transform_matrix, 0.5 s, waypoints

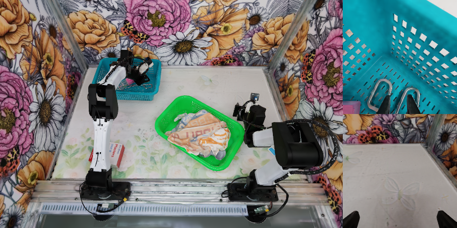R 384 -338 99, 92 -21 -33, -19 -98 7, 92. L 600 178 56, 43 -52 -74, -79 -62 -2, 20. Camera -183 27 888, 55 1 -84, 1 -100 0
right matrix: 0.343 -0.192 0.920 0.384 0.002 -0.979 -0.205 -0.338 0.939 0.072 -0.335 0.099; gripper: 0.092
left matrix: 0.449 -0.785 0.427 0.600 -0.591 -0.619 -0.517 0.178 0.670 -0.020 -0.742 0.056; gripper: 0.020

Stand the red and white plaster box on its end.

right matrix: 0.342 -0.193 0.920 0.384 0.002 -0.979 -0.206 -0.338 0.940 0.072 -0.334 0.099
left matrix: 0.417 -0.743 0.523 0.578 -0.548 -0.665 -0.507 0.199 0.725 -0.075 -0.684 0.177; gripper: 0.028
